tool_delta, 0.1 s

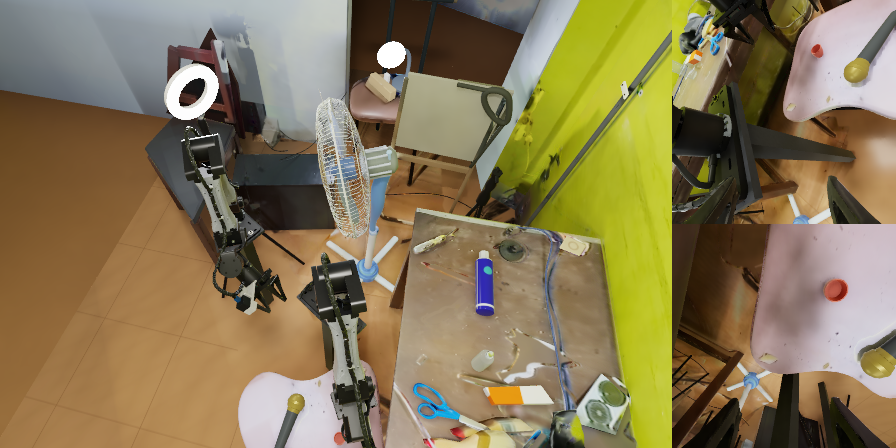R 53 1154 156, 11 99 2, -94 11 -31, 65. L -177 1085 412, 66 52 -55, -73 63 -27, 66. Camera 1127, 0 85 53, 100 0 0

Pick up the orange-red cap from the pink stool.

R518527535493508517505 L534504515520510494500
